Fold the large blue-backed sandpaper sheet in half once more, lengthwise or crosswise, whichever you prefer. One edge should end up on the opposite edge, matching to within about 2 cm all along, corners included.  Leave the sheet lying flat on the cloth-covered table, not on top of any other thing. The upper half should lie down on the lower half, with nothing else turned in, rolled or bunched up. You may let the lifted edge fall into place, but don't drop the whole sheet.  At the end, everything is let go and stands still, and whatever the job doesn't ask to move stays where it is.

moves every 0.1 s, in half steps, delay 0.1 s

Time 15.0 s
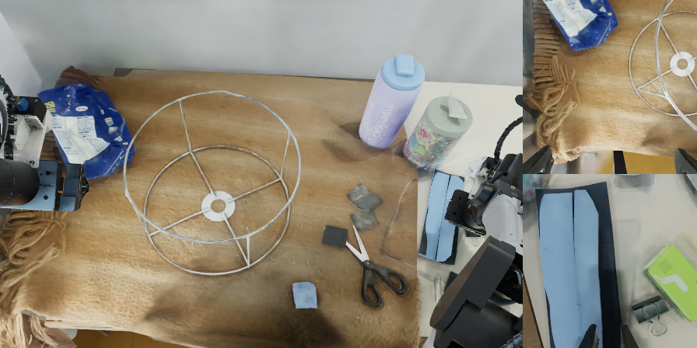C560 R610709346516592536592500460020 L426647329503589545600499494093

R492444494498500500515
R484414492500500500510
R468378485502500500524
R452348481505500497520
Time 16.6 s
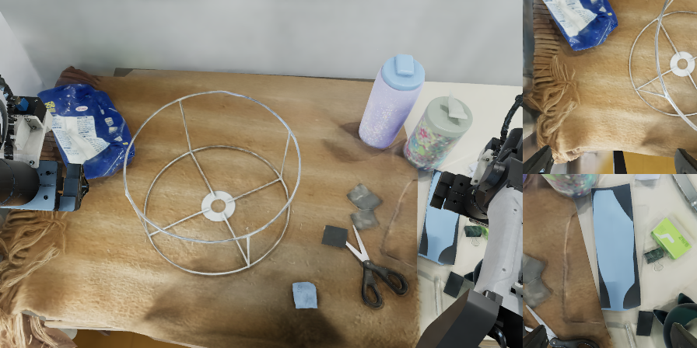C560 R596681338513593535592502460092 L426647329503589545600499494093

R503492503
R503498503
R503498503
R501498504
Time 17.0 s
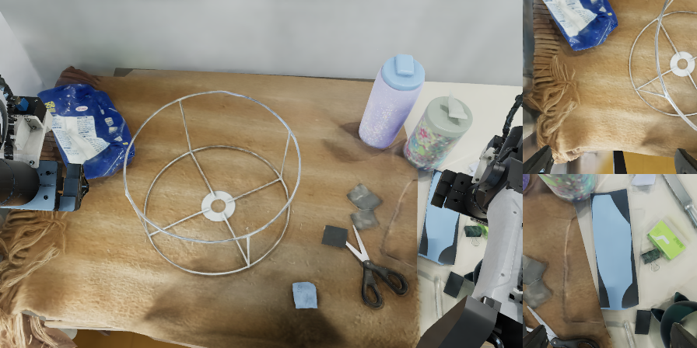C560 R596679338515592535591501459092 L426647329503589545600499494093

R501498504
R501498504
R501498504
hold
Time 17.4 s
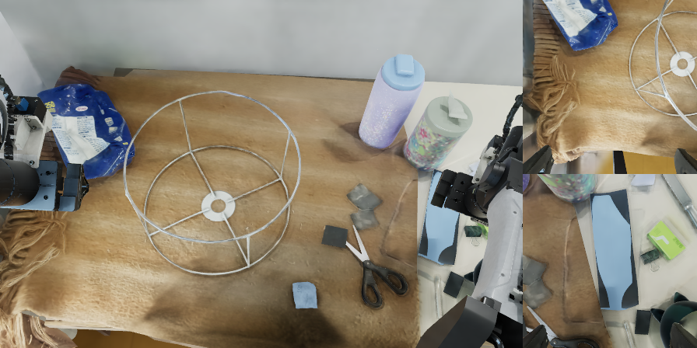C560 R596679338515592535591501459092 L426647329503589545600499494093

hold
hold
hold
hold
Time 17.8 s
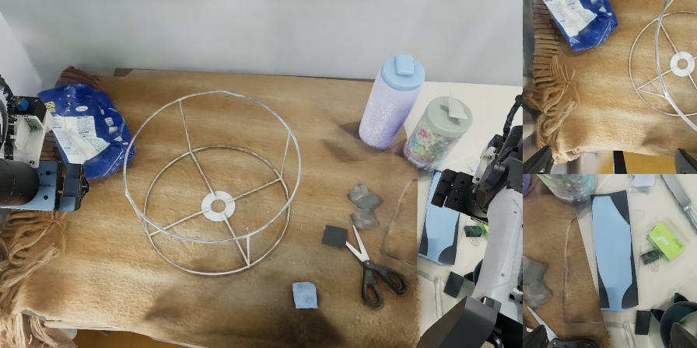C560 R596679338515592536591501459092 L426647329503589545600499494093

hold
hold
hold
hold
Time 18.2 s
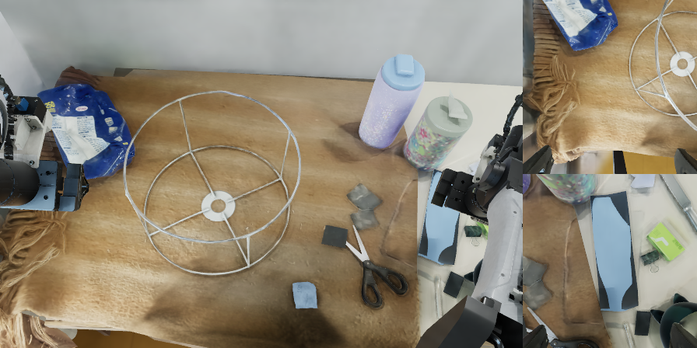C560 R597679338515592536591501459092 L426647329503589545600499494093

done
